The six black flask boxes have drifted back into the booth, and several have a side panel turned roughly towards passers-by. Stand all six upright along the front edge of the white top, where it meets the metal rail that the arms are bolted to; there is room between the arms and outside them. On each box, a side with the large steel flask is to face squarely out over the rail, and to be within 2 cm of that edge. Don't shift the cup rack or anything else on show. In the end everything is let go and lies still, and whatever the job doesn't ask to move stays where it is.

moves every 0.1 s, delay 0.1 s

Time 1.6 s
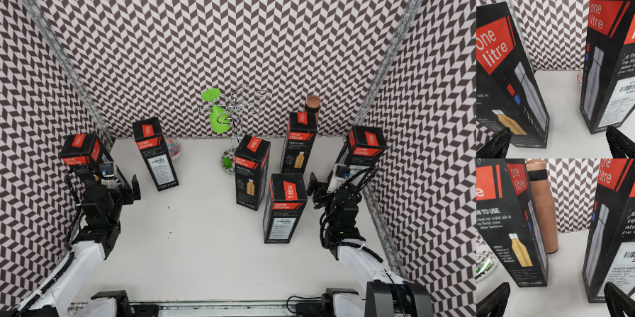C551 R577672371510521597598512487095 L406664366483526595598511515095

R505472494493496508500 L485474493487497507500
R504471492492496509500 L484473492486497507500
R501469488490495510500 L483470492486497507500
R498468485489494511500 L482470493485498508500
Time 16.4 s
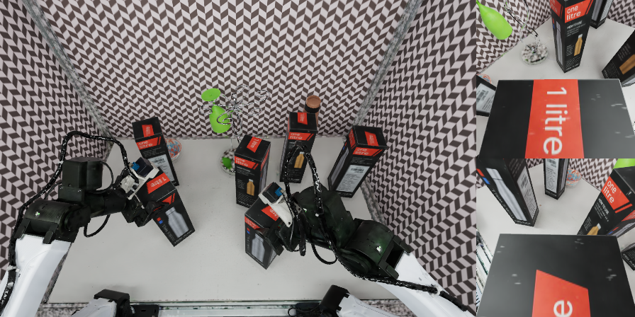C551 R520646318442563551564496577089 L453640334564559550559504420089

R475509470496473502490 L527515459493516501490
R474509469495472502490 L527515459493517501490
R475509470495473502490 L525515462493516502490
R475511469495472501490 L523515462493515502490
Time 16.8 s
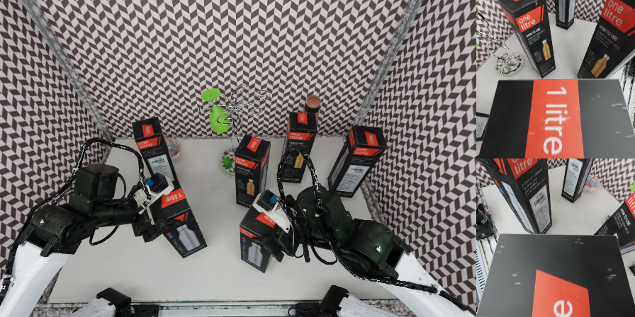C551 R517645313434563542550495586089 L465640323573559536541504409089

R474513467495471501490 L523515462494515503490
R476512468494473502490 L519514465494513503490
R476514468494473502490 L518516467495513503490
R478515470493474502490 L516518472495511503490
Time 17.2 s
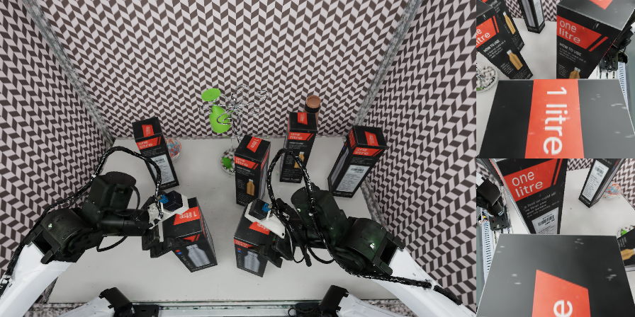C551 R512646309429563530534494594089 L474640312578559520522503402089

R478516470493475502490 L516519474496510503490
R481513473493479502490 L511516481496507502490
R483512474494480503490 L509515487497504502490
R484510476494482503490 L507515490497503502490
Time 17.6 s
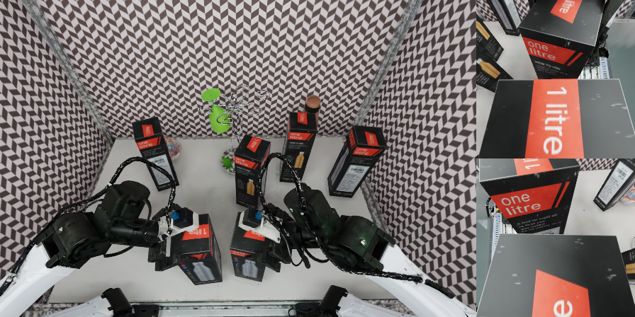C551 R509649305426565521522494597089 L479643304579560508509502400089

R484511478493483503490 L508515490498504502490
R484510478493484503490 L506515490497503502490
R485510479493484504490 L505515492497502502490
R486508479493485504490 L504514494497502502490
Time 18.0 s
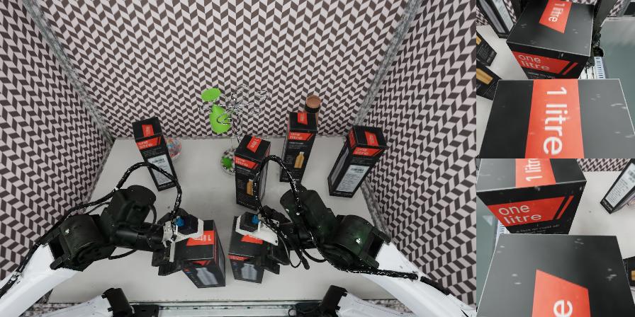C551 R508650304426565516516494598089 L482645301580560504503503400089

R487508480493486504490 L503514494497501502490
R487508480493486504490 L504514494497502502490
R487508479493486504490 L504514492497502502490
R487508480493486504490 L502513494497501503490
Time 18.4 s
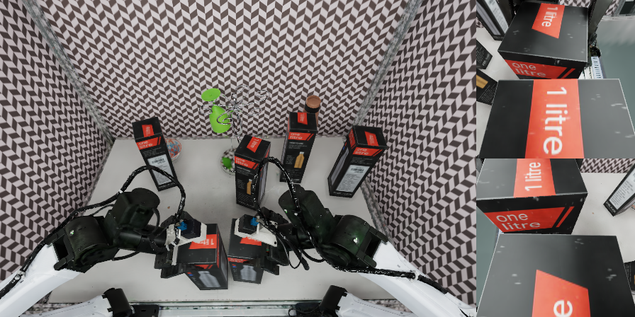C551 R507651303425565514513493599089 L484646299580559502500503400089

R488507480493487504490 L500512496497500503490
R489506481492488504490 L499511499497499503490
R489506482492489504490 L499511499497499503490
R489506482492489504490 L499511499497499503490
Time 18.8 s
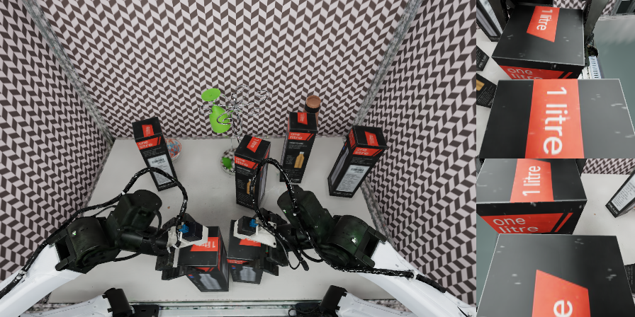C551 R507652302425565513511493599089 L484646298580560500498503400089

R491505483493490503490 L499511499497498503490
R493501484494491503490 L498510499497499502490
R495497487495493504490 L498507499498499502490
R496496490496495504490 L499503499
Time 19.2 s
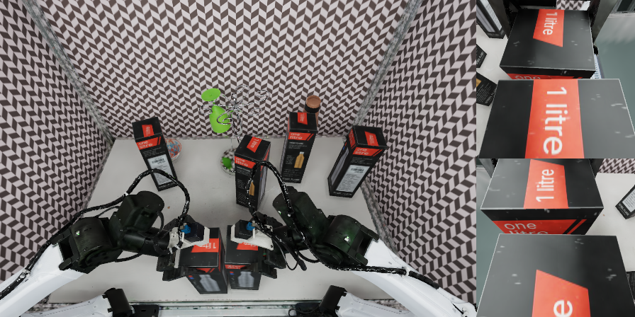C551 R505654300424565506505497600089 L484648298579561500499501400089

R498497493497497502490
R500499496
R501499498
hold
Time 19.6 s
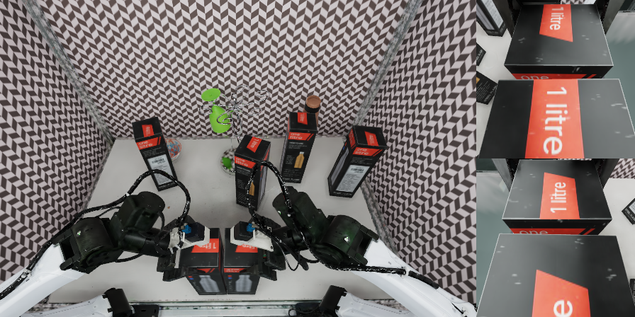C551 R504653298422563502502499600089 L484649298579561500499500400089

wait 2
R501501498 L499501499
R501502497 L499502499
R501503496499499499490 L499504499499500501490
R502504496 L499505498
R502504498 L499504498
R502504498 L499503499
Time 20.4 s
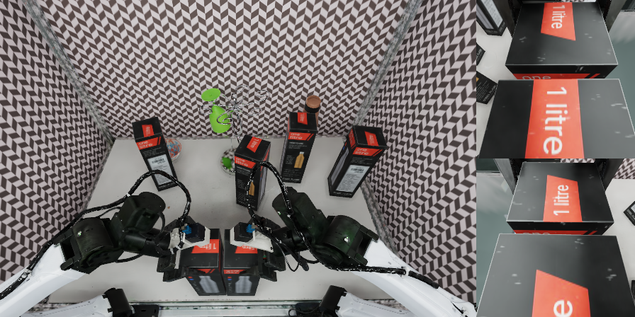C551 R504653297422563501501500600089 L484649298579562499499500400089

R502504499499500499514 L499502499499500500514
R503504499499501499506 L499501500500500500507
R503504499500501499505 L499501500500500500506
R505508500499502497500 L497505498
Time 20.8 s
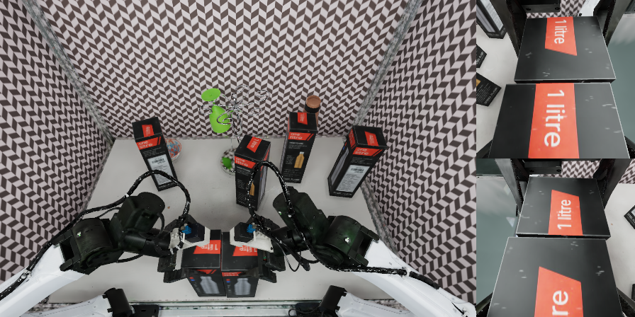C551 R503651297420560500499499600093 L485648298580559500499502400094

R505514501498502494500 L496512497496500505500
R505516501497502493500 L496513497496500506500
R504515502497502493500 L496513497496500506500
R505512501498502494500 L496511498496500505500
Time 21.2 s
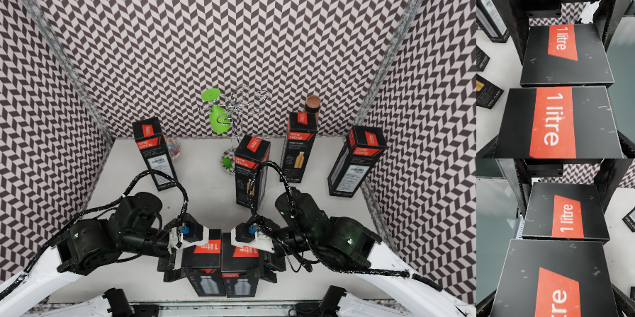C551 R503651296420560500499499600093 L485647298581559501499502400094

R504508501499502496500 L496508498497500504500
R503505501 L497504498
R502502501 L499502499
hold
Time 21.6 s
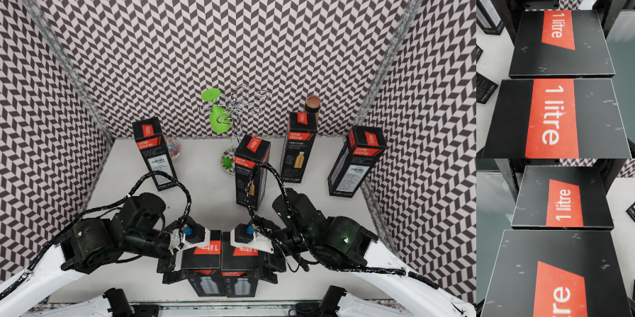C551 R504654297423563500501501600093 L484650297578562499499499400094

hold
R500498500
R500498500
R500498500
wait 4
R503498497499499499500 L497498498499500501500
R508496494497499497500 L495498496498501502500
R512485492497498497500 L491490495498501503500
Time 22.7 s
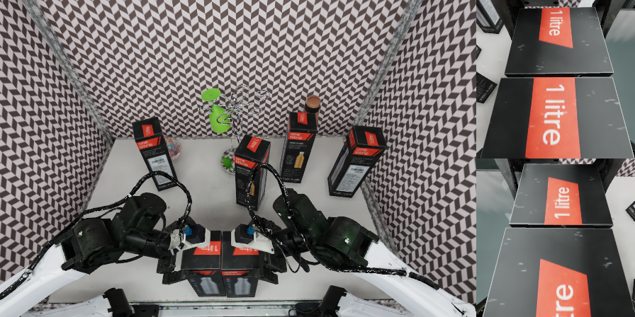C551 R505654296423564500501501600093 L484650297578563498499498400094

R514473492497497498500 L489482495
R514462494498497499500 L487473496
R513461493498497500500 L486471496
R514465505497503500500 L487470498499500501500
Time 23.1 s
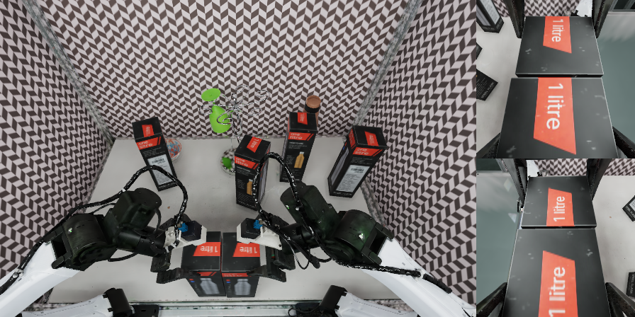C551 R509645296424565501502501600093 L482644297577563497499497400094

R516469517495509500500 L488469500499499501500
R516477529495515501500 L495473510498495500500
R514482533495516501500 L502478519497491499500
R510490526495513501500 L505486520496490499500
